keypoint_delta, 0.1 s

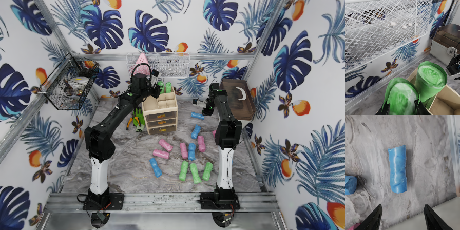R 227 779 659, -15 93 32, 32 -26 91, 61. L -73 575 678, 56 36 74, 79 1 -61, 25. Camera 886, 0 78 62, 100 0 0

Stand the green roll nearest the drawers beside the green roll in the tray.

R494508503507502482503506494 L499498493479505513519506482
